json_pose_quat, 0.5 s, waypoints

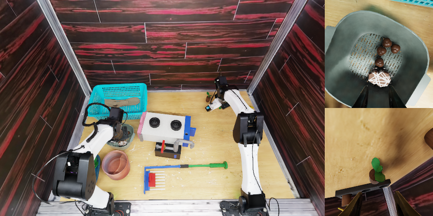R 577 -335 67, 39 -38 -84, 89 38 24, 47. L 333 285 79, 34 8 -94, 21 -98 -1, 31. Camera -117 52 882, 63 0 -78, -1 -100 -1
{"right": {"position": [0.577, -0.335, 0.067], "rotation": [0.280, 0.555, 0.782, -0.043], "gripper": 0.047}, "left": {"position": [0.333, 0.285, 0.079], "rotation": [0.023, -0.979, -0.104, -0.174], "gripper": 0.031}}

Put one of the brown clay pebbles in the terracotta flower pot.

{"right": {"position": [0.591, -0.358, 0.036], "rotation": [0.282, 0.596, 0.750, -0.057], "gripper": 0.046}, "left": {"position": [0.360, 0.287, 0.035], "rotation": [0.020, -0.979, -0.107, -0.173]}}
